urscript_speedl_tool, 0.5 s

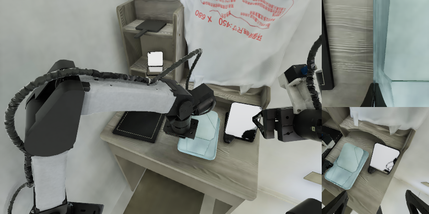R 264 320 265, -7 68 73, 99 0 10, 86. L 52 496 349, 8 95 30, 94 3 -33, 3. Camera 553, -3 71 70, 100 4 0

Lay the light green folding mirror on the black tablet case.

speedl(in_tool([0.000, 0.000, 0.000, 0.00, 0.00, 0.00]), a=5) # right
rq_move(19) # right
speedl(in_tool([0.001, -0.016, -0.002, 0.00, 0.00, 0.00]), a=5) # left
rq_move(255) # left
